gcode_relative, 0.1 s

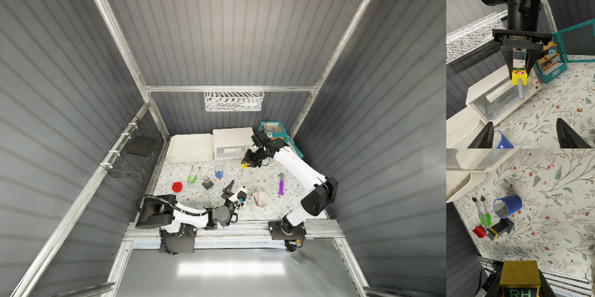R 301 -78 234, 16 49 -86, -31 -80 -51, 30. L 166 -26 234, 91 -42 4, -37 -83 -41, 60. Camera -115 49 882, 63 0 -77, -1 -100 -1

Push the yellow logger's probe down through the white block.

T1 G91 G1 X6.1 Y-6.2 Z7.1 A-1.3 B-3.0 C-0.4 S0.0
T2 G91 G1 X1.3 Y12.8 Z3.8 A-1.0 B2.2 C2.1 S60.3
